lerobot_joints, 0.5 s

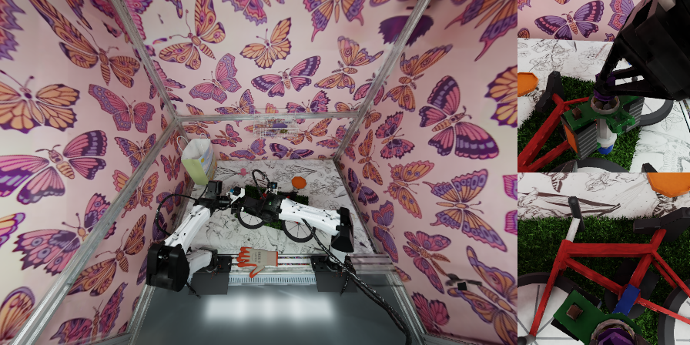R joints 70 106 101 -79 43 80, 234 -6 219, 66 -16 -73, -23 -97 1, 20. L joints -10 69 46 -27 70 48, 228 106 235, 7 -97 -24, -100 -7 0, 38. Camera -116 49 883, 64 1 -77, 0 -100 -2
{"right_j1.pos": 70.4, "right_j2.pos": 106.1, "right_j3.pos": 100.8, "right_j4.pos": -78.7, "right_j5.pos": 43.1, "right_j6.pos": 79.9, "right_grip.pos": 21, "left_j1.pos": -9.8, "left_j2.pos": 69.2, "left_j3.pos": 45.9, "left_j4.pos": -27.1, "left_j5.pos": 69.9, "left_j6.pos": 48.0, "left_grip.pos": 41}

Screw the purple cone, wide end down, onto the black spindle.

{"right_j1.pos": 69.7, "right_j2.pos": 98.3, "right_j3.pos": 90.8, "right_j4.pos": -63.2, "right_j5.pos": 39.7, "right_j6.pos": 60.8, "right_grip.pos": 0, "left_j1.pos": -9.8, "left_j2.pos": 69.2, "left_j3.pos": 45.9, "left_j4.pos": -27.1, "left_j5.pos": 69.8, "left_j6.pos": 48.0, "left_grip.pos": 41}
